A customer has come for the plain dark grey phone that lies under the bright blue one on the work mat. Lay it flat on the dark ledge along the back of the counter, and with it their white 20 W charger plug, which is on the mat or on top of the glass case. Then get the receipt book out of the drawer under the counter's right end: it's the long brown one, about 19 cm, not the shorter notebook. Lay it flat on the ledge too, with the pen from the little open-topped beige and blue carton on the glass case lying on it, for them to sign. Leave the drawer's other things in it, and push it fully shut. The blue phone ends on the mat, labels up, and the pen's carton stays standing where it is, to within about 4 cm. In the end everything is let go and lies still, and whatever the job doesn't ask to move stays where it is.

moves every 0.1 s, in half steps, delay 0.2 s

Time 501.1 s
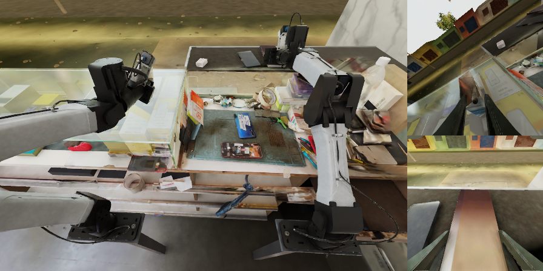C550 R583590452500540592600501500083 L450575380511521597583551479032

R526508494496510498514 L500498502502500500495
R520508494496510498510 L500498502502500500495
R520506494496510498506 L500502502500500500490
R518504496498510498500 L500504500498500500490
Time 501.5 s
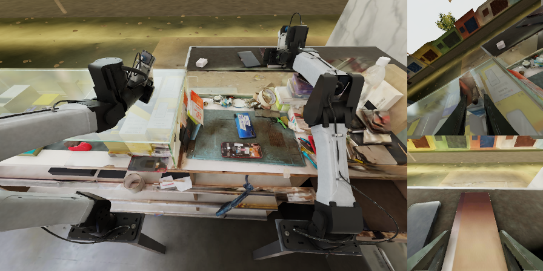C550 R583590451500540591600501500088 L451574380512520597584551480029

R514504497498510498500 L500504500498500500490
R518504496498512498500 L500502500498500500490
R518502496498512498500 L500502500500500500492
R518504496498510498500 L500502500500500500494
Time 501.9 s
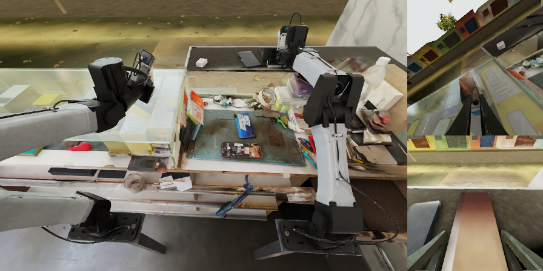C550 R583590451500541591600501500091 L451574380512520597584551480014

R518504496498510498500 L500504500498500500495
R518502496498510498500 L500504500498500500495
R518504496498510498500 L500504500498500500495
R518502496498510498500 L500504500498500500505
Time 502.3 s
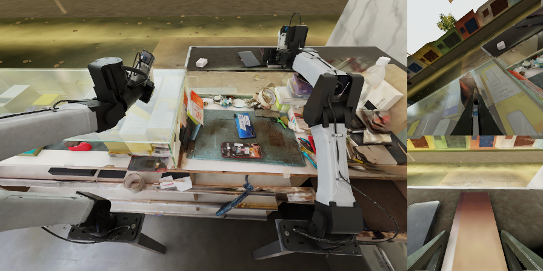C550 R584590451501541591600501499091 L451574380512519597583551480009

R518502496498510498500
R518504496498510498500
R518502496498510498500
R518502496498510498500 L500504500
R518502496498510498500 L500504500
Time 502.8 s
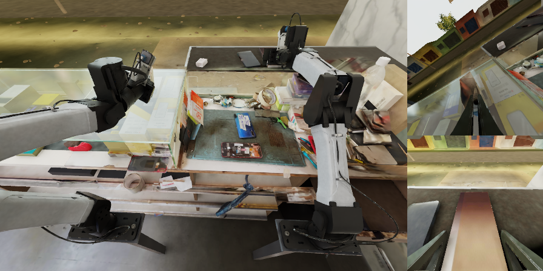C550 R584590451501541591600501499091 L451574381512520597583551480009

R516502496498508498500 L500504500
R518502496498508498500 L500504500
R516502496498508498500 L500504500
R516502496498508498500 L500504500
R516502496498508498500 L500504500
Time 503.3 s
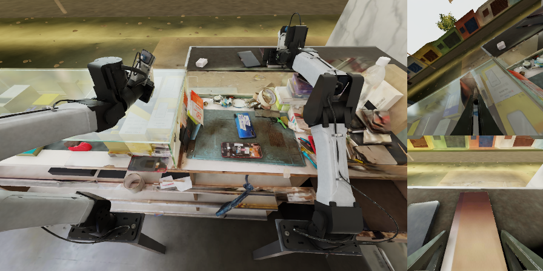C550 R584590451501541591600500498091 L450574381512520597583551480009

R514502497498508500500 L502504500
R514502497498506500500 L502504500
R514502497498506500500
R514502497498506500500 L500504500
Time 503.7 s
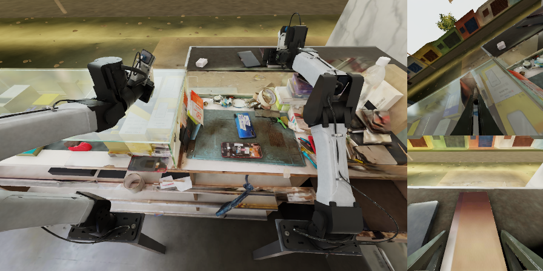C550 R584590451502541591600500498091 L450574381512520597583551480009

R514502497498506500500 L500504500
R514502497498506500500 L500504500
R514500499498506500500 L502504498
R512500499500506500500 L502504498
R508498499 L500504500
R508500499 L502504500
R508500499 L502504498
R508500499 L500504500
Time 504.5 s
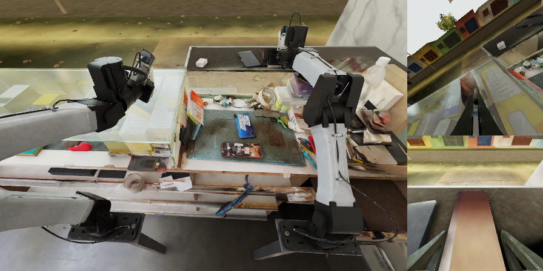C550 R585591451503542591600500496091 L450574381512520597583551480009

R508500499 L502504500
R506502499 L502504498
R504500500 L502504498
L502504500
R501474488 L499474492
R500446476 L499444486
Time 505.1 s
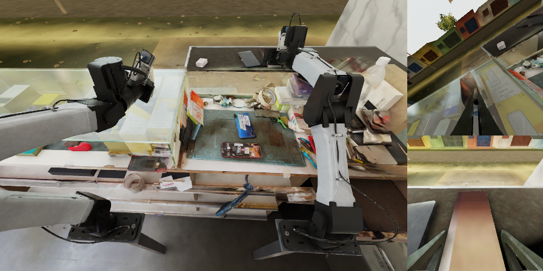C550 R585590451504541591600500496091 L450574381512520597583551480009

R500414454 L498412476
R498374440506500499500 L497384472510500497500
R496368432512498499500 L497362472516500494500
R496364434520498496500 L497360472518498494500
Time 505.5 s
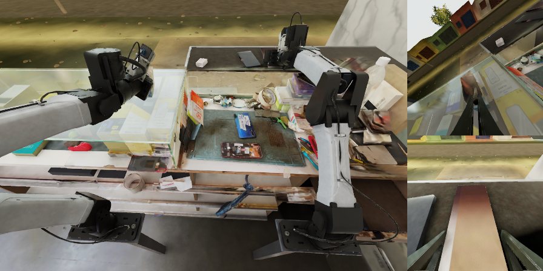C550 R585592447505548587600501494091 L450570379511527596582552476009

R495380448522498496500 L498388474516498494500
R491390445520494496495 L510404481511502491500
R486396433520490496495 L525410488505508487500
R482396437520490496490 L529416491505510485500
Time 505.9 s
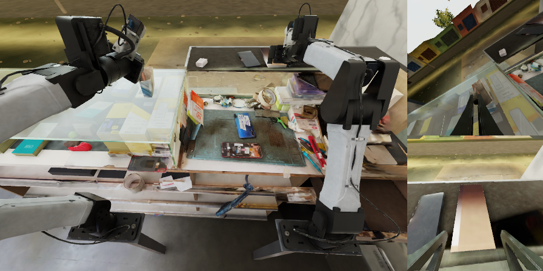C550 R585584436505549587600501493090 L449554377511525596583552477009

R470384437524482498490 L547442506502516482500
R458384434528476497490 L564476514494522478500
R445392431526470498490 L574492519490526477500
R437398428528466495490 L578494517490526475500
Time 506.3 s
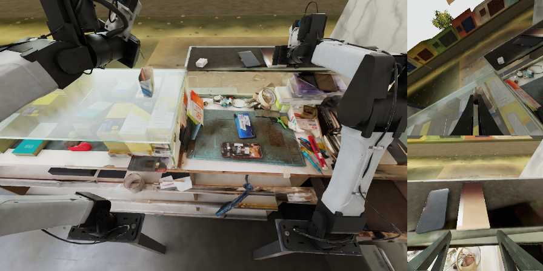C550 R584580426504548588600502495078 L453544377517524596584547473009

R429402428528462495490 L577486511489526473500
R426406425528460495490 L579484509489528473500
R443414447526466496490 L558484502494520478500
R444418443526466494490 L558488502492520479500
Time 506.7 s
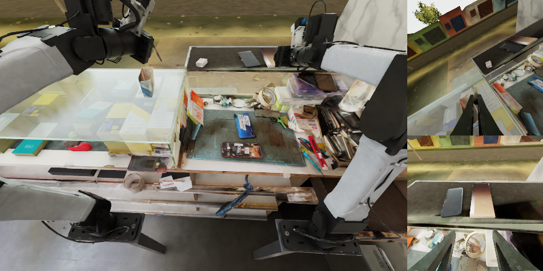C550 R579575416495543590600503504064 L462546382528530591584537462009

R442426435527466493490 L562490502490522477500
R436426420527462493492 L573490505488524475500
R446422441526468494500 L558492498490520481500
R448424439527468493500 L558492498488520481500
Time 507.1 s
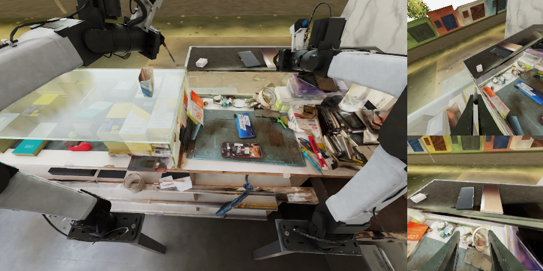C550 R572572405483538591598504517048 L470547385541533585583525450009

R445434431529466493500 L562488498488520479500
R440444415529464493500 L570490501486522477500
R450438438527470493500 L556494495488518481500
R450440436527470493500 L556496495488518481500
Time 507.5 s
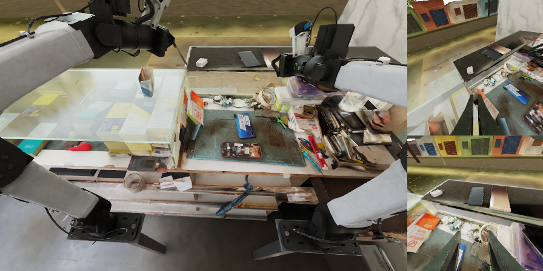C550 R566570395473533590596503528046 L478548387551536578580513442009

R449448429527468493500 L560492494486520479500
R445454413529464491500 L570494495482522478500
R454446436527470493500 L556496493486518483500
R456450436527470493500 L555496489486518483500
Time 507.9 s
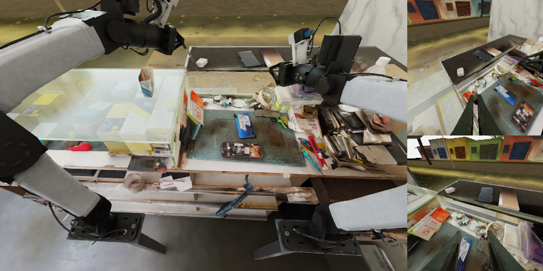C550 R561570384463529589593501538046 L485550388560537571576501435009

R453460428529468493500 L557494489484520481500
R449468412529466491500 L565494490482522480500
R458460434527472491500 L553498489486518483500
R460462436529472493500 L553500487484518483500
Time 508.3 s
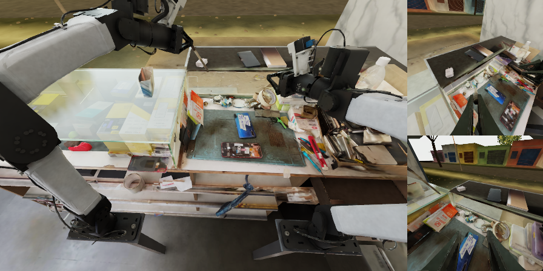C550 R556571374454524586588499547046 L492552389568539562570489429009

R459470428529470493500 L555496487482518484500
R455480412529466493500 L563498486478522482500
R462468435527472493500 L551498485485518485500
R470460463526478494500 L557504485480520482500
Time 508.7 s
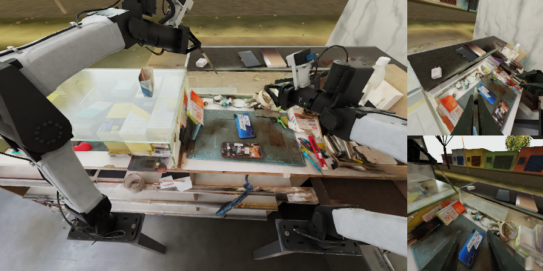C550 R552574363446520582583496555046 L498554389575540552563477426009

R478458482522484494500 L567504482474524478500
R483458486520488494500 L578510478464528477500
R485458487520490494500 L580520474460532478500
R485458487520490494500 L578518470458532476500
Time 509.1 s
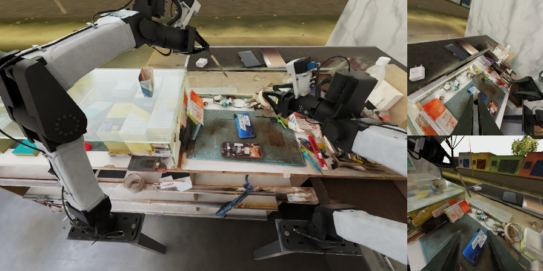C550 R550574359442517579580494560046 L506556389583539541555463425009

R487458489520490494500 L573514467458532476500
R487458489520490494500 L571512463458532478500
R487458489520490494500 L567510461458532478500
R487458489520490494500 L551504465468524485500
